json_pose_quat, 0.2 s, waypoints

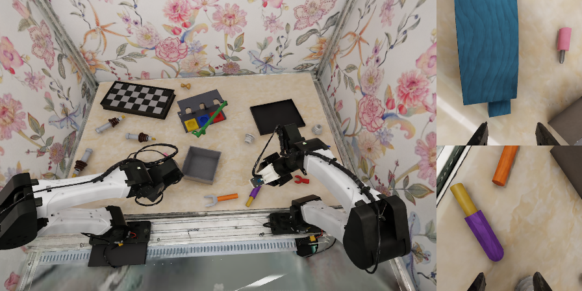R 150 -194 80, 9 46 -88, 85 43 31, 43. L 157 173 64, 46 8 -88, 68 -67 29, 44. Camera -183 -39 834, 53 0 -85, -5 -100 -3
{"right": {"position": [0.150, -0.194, 0.080], "rotation": [0.077, -0.483, -0.841, -0.230], "gripper": 0.043}, "left": {"position": [0.157, 0.173, 0.064], "rotation": [0.060, 0.883, 0.401, 0.235], "gripper": 0.044}}

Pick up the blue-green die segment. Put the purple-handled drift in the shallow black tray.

{"right": {"position": [0.134, -0.189, 0.060], "rotation": [0.048, -0.413, -0.868, -0.272], "gripper": 0.042}}
